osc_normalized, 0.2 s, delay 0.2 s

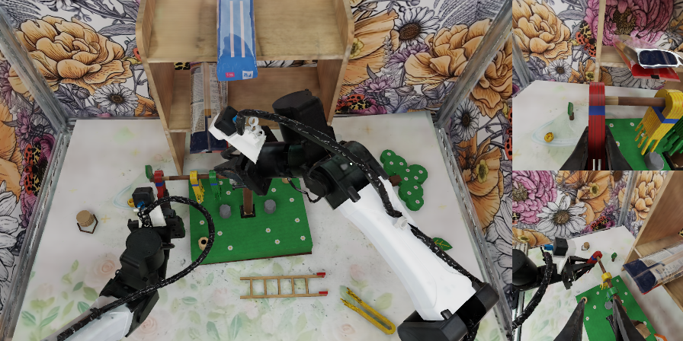R 365 57 355, 29 82 -50, 94 -34 0, 30. L 386 202 194, 99 2 -14, 3 -100 7, 14. Camera -8 14 926, 53 -2 -85, -2 -100 1

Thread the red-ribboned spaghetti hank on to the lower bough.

[0.000, 0.000, 0.000, 0.000, 0.000, 0.000, 0.36, 0.000, 0.000, 0.000, 0.000, 0.000, 0.000, 0.80]
